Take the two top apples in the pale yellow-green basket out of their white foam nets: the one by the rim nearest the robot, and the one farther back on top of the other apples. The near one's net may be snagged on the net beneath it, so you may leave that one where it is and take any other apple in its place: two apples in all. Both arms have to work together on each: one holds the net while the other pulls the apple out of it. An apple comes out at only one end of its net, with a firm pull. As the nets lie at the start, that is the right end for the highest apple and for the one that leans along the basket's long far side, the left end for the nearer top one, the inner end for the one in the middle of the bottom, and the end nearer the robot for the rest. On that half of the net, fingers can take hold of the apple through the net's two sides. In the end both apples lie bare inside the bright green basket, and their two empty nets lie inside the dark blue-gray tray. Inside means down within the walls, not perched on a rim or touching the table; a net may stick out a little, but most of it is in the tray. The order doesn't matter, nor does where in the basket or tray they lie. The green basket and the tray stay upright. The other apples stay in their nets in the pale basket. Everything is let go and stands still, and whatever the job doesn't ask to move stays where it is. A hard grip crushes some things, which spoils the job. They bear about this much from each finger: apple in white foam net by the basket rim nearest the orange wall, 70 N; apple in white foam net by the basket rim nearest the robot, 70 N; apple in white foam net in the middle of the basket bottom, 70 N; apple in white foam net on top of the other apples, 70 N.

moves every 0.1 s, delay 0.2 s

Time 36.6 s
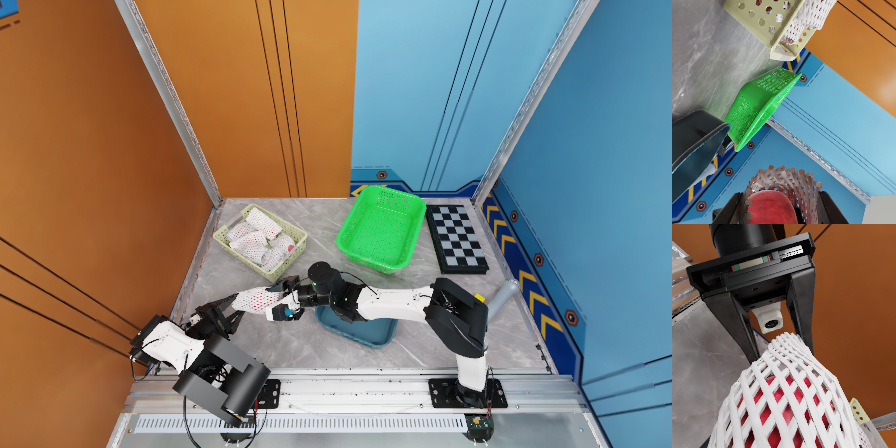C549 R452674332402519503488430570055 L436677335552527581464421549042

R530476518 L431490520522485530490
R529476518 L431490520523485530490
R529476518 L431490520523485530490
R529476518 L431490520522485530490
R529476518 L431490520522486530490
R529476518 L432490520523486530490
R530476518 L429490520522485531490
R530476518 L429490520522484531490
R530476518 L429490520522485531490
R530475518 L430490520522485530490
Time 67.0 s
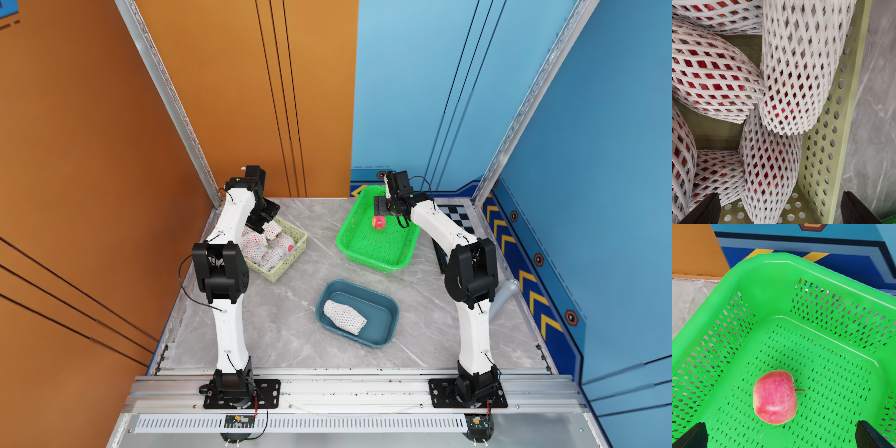C549 R547683429496573569600498508082 L441687410501595531550473582069

R499497499 L473496542513499504500
R499497499 L477496536512499503500
R499497500 L481498530511499502500
R499498500 L486498526510499502500
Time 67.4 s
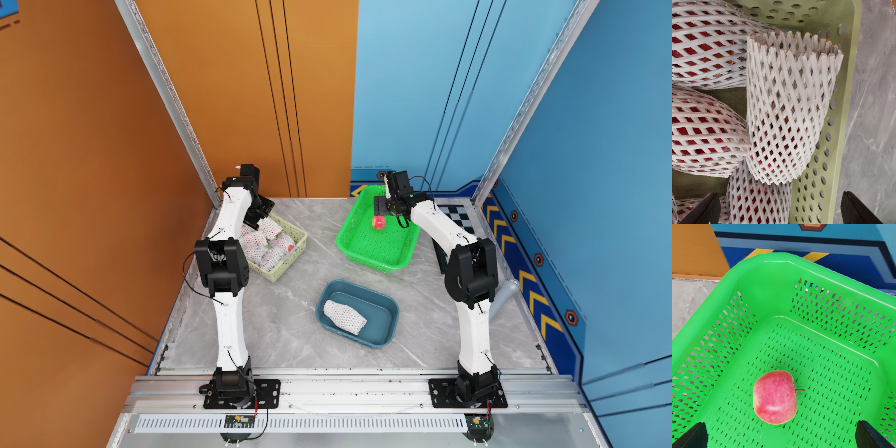C549 R547683429496573569600498508082 L433692420497593536550470581069

R499498500 L488498525510499502500
R499497500 L489500523509499502500
R499497500 L488501521509499501500
R499498500 L489499518508499501500
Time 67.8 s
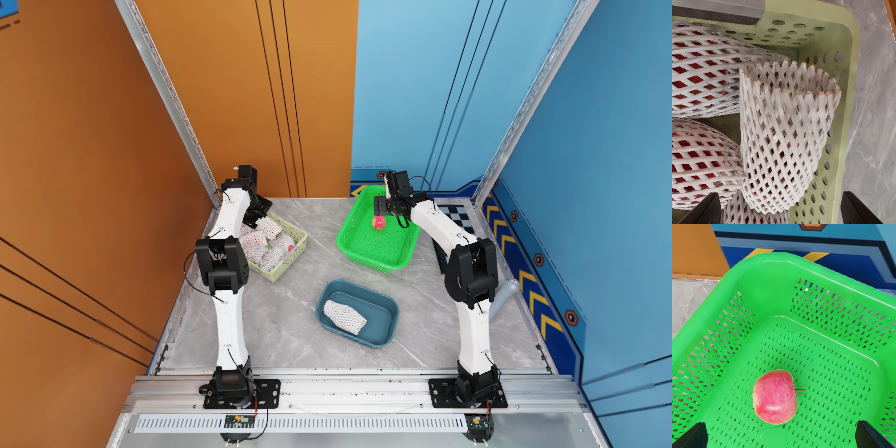C549 R547683429496573569600498508082 L430694423496592538551469581069

R499497500 L490500516507499501500
R499497500 L492500515507499501500
R499497500 L493503514507499500500
R499497500 L493504513506499500500
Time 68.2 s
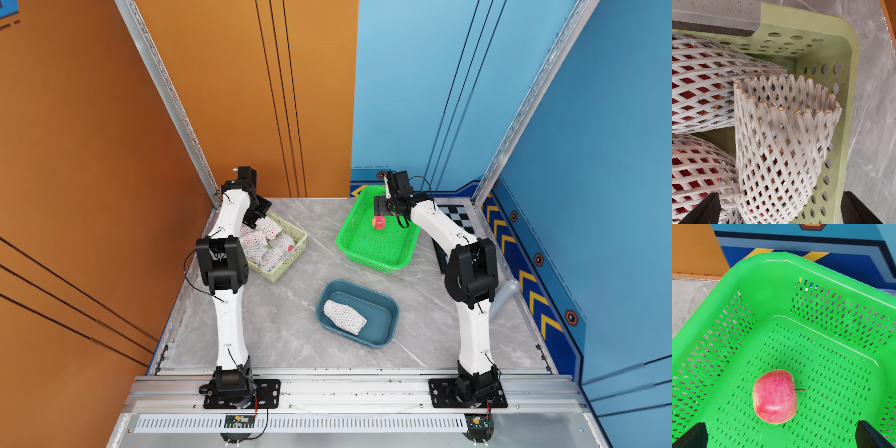C549 R547683429496573569600498508082 L429696425495592540551468580069

R499497500 L494498513507499500500
R499497500 L493492515508499500500
R499498500 L493492514508499500500
R499498500 L494490513507499500500
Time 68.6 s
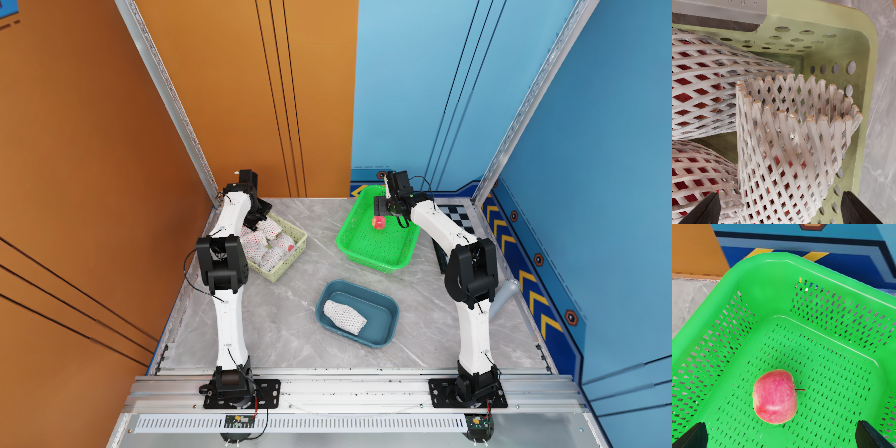C549 R547683429496573569600498508082 L429699425495592539551469580069

R499498500 L494490512507499500500
L494490512507499500500
L494489512507499500500
L494489512507499500500
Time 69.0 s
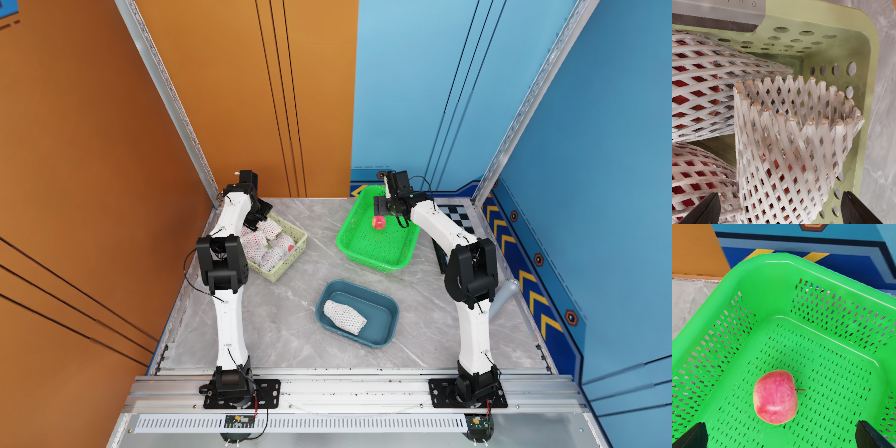C549 R547683429496572569600498509082 L429700425495592539551469580069

L494489512507499500500
L494490512507499500500
L493489512507499500500
L494490511506499500500
L495491509505499500500
L496491509505500500500
L496491509505500500500
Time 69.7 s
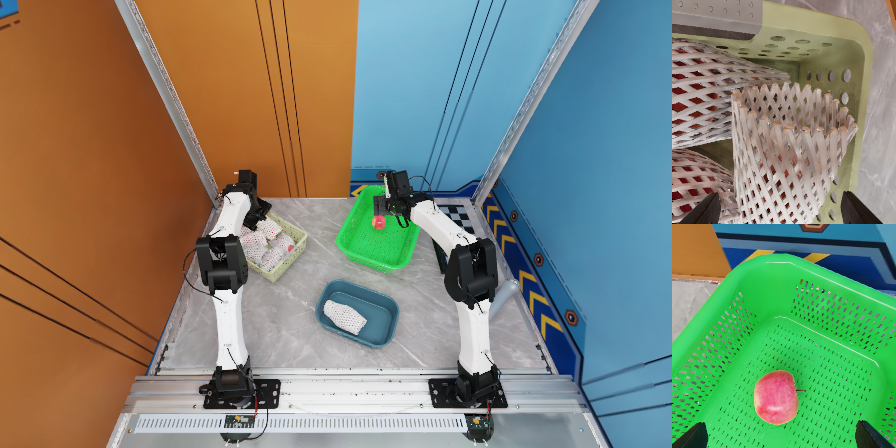C549 R546683429496572569600498509082 L428699426495591540550467580069

L496491509505500500500
L496491509505499500500
L496491509505499500500
L497491509505499500500
L497491508505500500500
L497492508505500500500
L498492507504500500500
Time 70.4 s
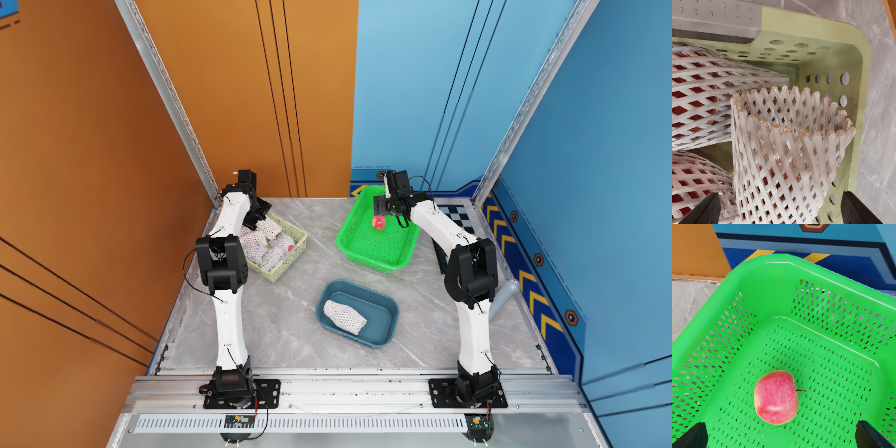C549 R546683429496572569600498509082 L428699426495591541550467580069

L498492506504500500500
L498493506504500500500
L498493506504500500500
L498493506503500500500
L498493505503500500500
